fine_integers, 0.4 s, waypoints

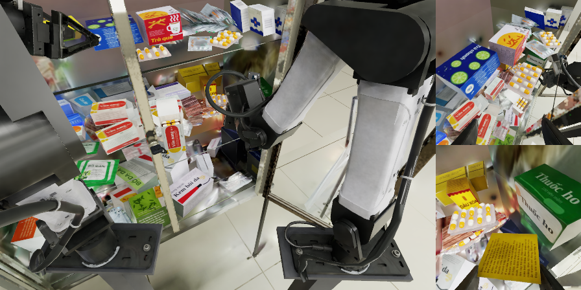R 377 -52 65, 90 2 -43, -5 -99 -13, 58. L 233 251 329, 74 -51 -43, -56 -83 3, 65. Camera -186 2 482, 72 2 -70, 2 -100 0
37657,-5201,6522,-25827,1657,-16220,5753,23286,25098,32895,23105,-6812,14425,6499

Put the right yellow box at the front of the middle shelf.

37626,-5266,6636,-25874,1601,-16268,7176,23297,25076,32923,23076,-6822,14448,6522
